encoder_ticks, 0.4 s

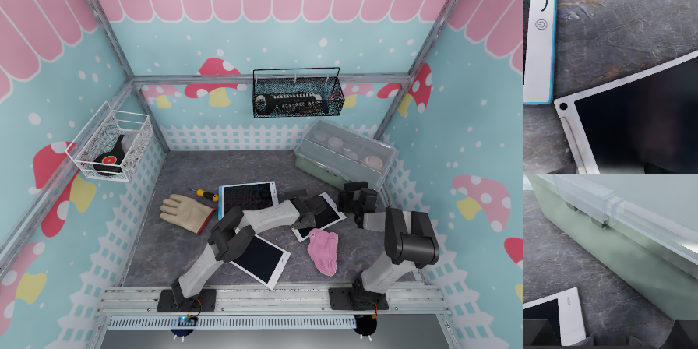R joints -10 98 34 30 -16 -10, 392 -336 12, 83 13 -54, 15 -99 -1, 41. L joints -60 133 107 -46 -22 -64, 275 -120 19, 47 -7 -88, 10 -99 13, 74. Camera -121 38 886, 62 0 -79, -1 -100 0
1932,3163,2430,2393,1862,1935,41,1364,3558,3268,1525,1800,1322,74

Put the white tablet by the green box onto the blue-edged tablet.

1940,3169,2420,2345,1850,1937,43,1291,3532,3248,1606,1607,1269,74
